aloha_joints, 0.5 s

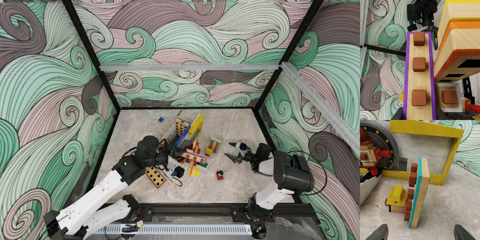R joints -17 97 23 44 -73 -40, 317 -234 92, 52 84 -15, 85 -50 18, 70. L joints -42 52 51 -24 24 78, 185 44 285, 34 -86 -39, -50 19 -85, 31. Camera -116 52 876, 65 1 -76, 0 -100 -1
[-0.739, 0.912, 0.891, -0.417, 0.422, 1.364, 0.33, -0.304, 1.699, 0.394, 0.765, -1.268, -0.700, 0.73]

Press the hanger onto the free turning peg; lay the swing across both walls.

[-0.739, 0.912, 0.891, -0.415, 0.422, 1.364, 0.00, -0.292, 1.818, 0.406, 0.758, -1.280, -0.634, 0.73]
